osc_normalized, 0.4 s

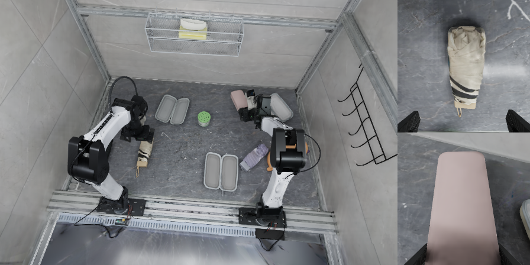R 512 -240 78, 71 26 -66, 34 -94 0, 68. L 272 259 110, -2 0 -100, 0 -100 0, 93. Camera -180 -24 985, 51 2 -86, 7 -100 2

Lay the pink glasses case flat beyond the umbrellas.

[-0.007, 0.013, 0.011, 0.003, -0.009, 0.009, 0.43, 0.003, -0.008, 0.002, 0.002, -0.002, 0.015, -1.00]
